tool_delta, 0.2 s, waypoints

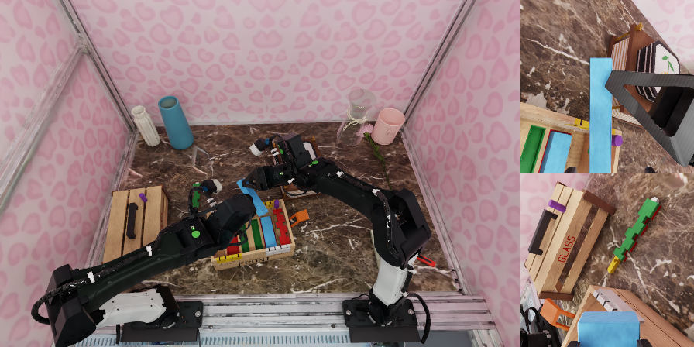R -48 751 468, -85 52 9, 48 70 53, 33. L -59 721 385, 24 57 78, 69 -67 27, 40. Camera 940, -2 83 55, 100 2 0

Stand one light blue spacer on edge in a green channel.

R505490494503502497467 L500500500501499501499
